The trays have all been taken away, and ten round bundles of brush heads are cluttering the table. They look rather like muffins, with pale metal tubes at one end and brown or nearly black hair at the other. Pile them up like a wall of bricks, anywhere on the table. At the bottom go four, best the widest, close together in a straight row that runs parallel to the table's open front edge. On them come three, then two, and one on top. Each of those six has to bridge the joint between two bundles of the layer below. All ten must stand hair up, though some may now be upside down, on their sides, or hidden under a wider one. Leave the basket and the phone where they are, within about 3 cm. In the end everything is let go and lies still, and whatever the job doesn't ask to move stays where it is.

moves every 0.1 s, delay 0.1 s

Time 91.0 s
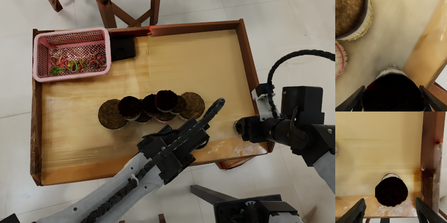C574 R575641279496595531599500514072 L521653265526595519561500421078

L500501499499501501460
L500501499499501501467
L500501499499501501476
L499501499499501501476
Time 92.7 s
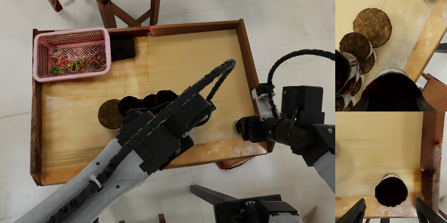C574 R575641279496595531599500514072 L516628273527594519556500417051

L459443522499511500490
L461447522499512500490
L464467520498512501490
L466486519496512501490
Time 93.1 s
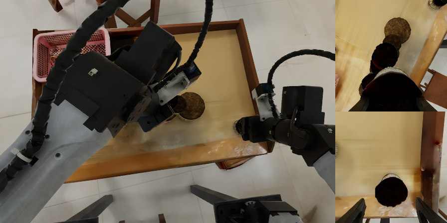C574 R575641279496595531599500514072 L504610286529594519551502414051

L473497512496511501490
L486512506497510500490
L498521500499509498490
L504528498500508497490
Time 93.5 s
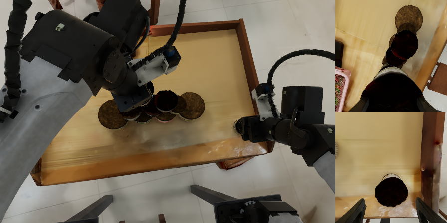C574 R575641279496595531599500514072 L494613291526596512545499411051

L506521501502506496490
L509514505505504495490
L510510508506503494490
L509511506505502495490
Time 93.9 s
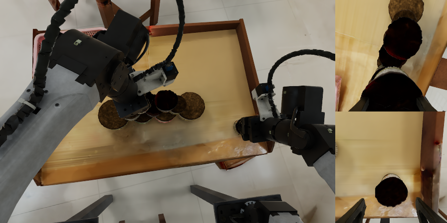C574 R575641279496595531599500514072 L494623290525597508540497408051

L509508505504502495490
L509505505504501495490
L508503504504501495490
L508504503503501495490
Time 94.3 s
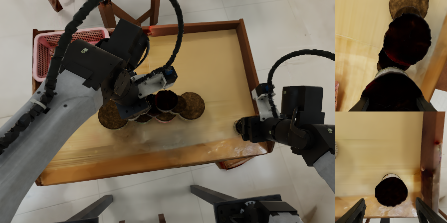C574 R575641279496595531599500514072 L494627291526596509539498408051

L507504503503501496490
L508503503503501496490
L507503502502501496490
L506501502502501496490
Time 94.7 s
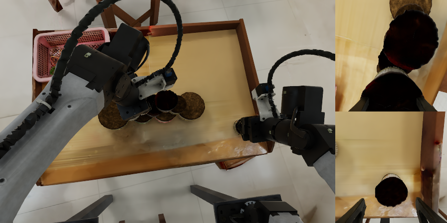C574 R575641279496595531599500514072 L495630291526596509539499408051

L506499501502501496490
L506497501502501496490
L506496501502501496490
L506495500502500496490
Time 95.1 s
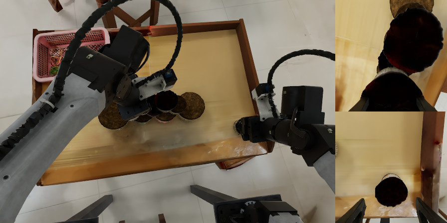C574 R575641279496595531599500514072 L495631291526596510538499408051

L506495500502500496490
L505495500501500497490
L504494500502500497490
L503494500
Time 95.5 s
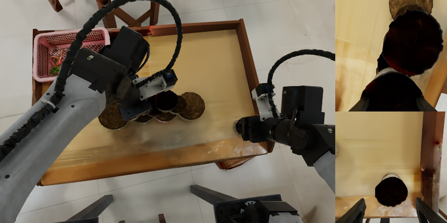C574 R575641279496595531599500514072 L495632291528596510538498407051

L502494500
L501493499
L501493499
L500495499
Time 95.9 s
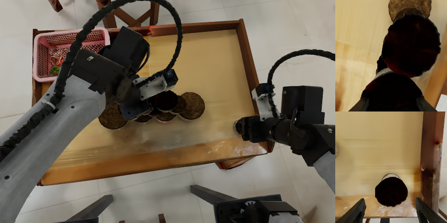C574 R575641279496595531599500514072 L496631291529595510537498407051

L499497500
hold
hold
hold
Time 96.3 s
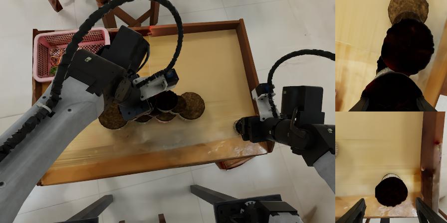C574 R575641279496595531599500514072 L497630291530595511537499407051

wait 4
R501512500 L499506501498500501490
R501524500 L499511501497500502490
R501533499 L500511501497500502490
R501537498 L500511501497500502490
R501528501 L500510501497500502490
R500519504504499500500 L500510501498500502490
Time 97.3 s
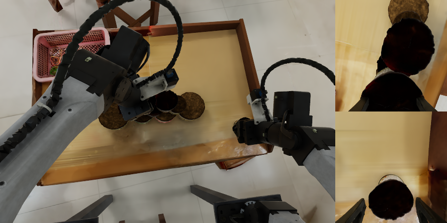C574 R576650278496596528599500513072 L497630291530595511538499407051

R500510505504499500500 L500509501
R500506502503499499500 L499508501
R500505500 L499504502499500501526
R500506498 L499502501499500501526
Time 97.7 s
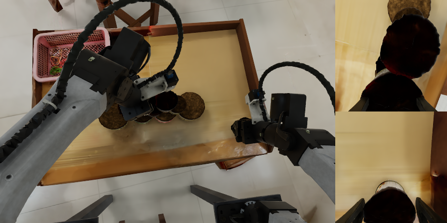C574 R576652280496595531599500513072 L497632291529595510538498407051

R499506497 L500502501500500501521
R499506496
R499505496
R499503497
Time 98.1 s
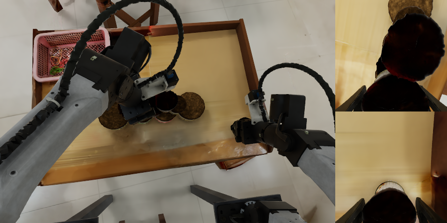C574 R576653280496595532599500513072 L497633292529595509538497407075

L499491500502500499500
L499483500504500498500
L500468500508500496500
L501454500512500494500
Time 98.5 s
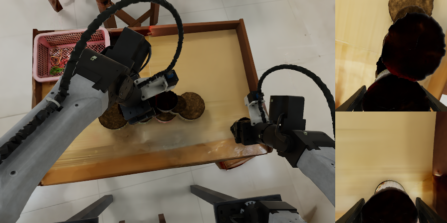C574 R576654279496595531599499513072 L496633292528595509538498407075

R500500500500500501460 L500451500512500494500
R500500500500500501460 L499456500509499496500
R500500500500500500473 L491468497504496498500
R499500500500500500488 L483478493501493499500
